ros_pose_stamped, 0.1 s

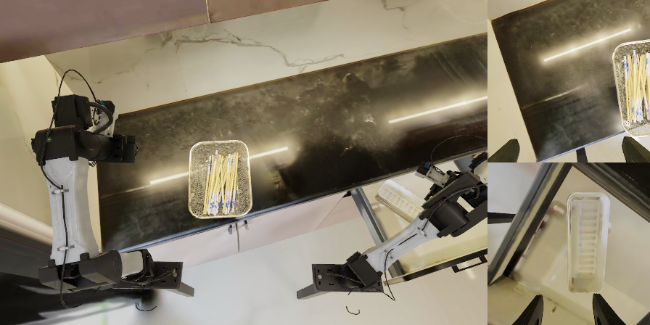R 267 -624 53, 12 16 -98, 77 -63 -1, 45. L 278 349 313, 46 -3 -89, -3 -100 1, 92. Camera -110 11 996, 46 1 -89, 1 -100 0
right_pose: {position: {x: 0.2675, y: -0.6245, z: 0.0533}, orientation: {x: -0.899, y: -0.426, z: -0.088, w: 0.049}}
right_gripper: {position: 0.0455}
left_pose: {position: {x: 0.2782, y: 0.3492, z: 0.3135}, orientation: {x: 0.972, y: -0.012, z: 0.234, w: 0.010}}
left_gripper: {position: 0.0922}

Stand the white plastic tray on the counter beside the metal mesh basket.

right_pose: {position: {x: 0.2645, y: -0.6309, z: 0.0124}, orientation: {x: -0.899, y: -0.426, z: -0.089, w: 0.054}}
right_gripper: {position: 0.0454}
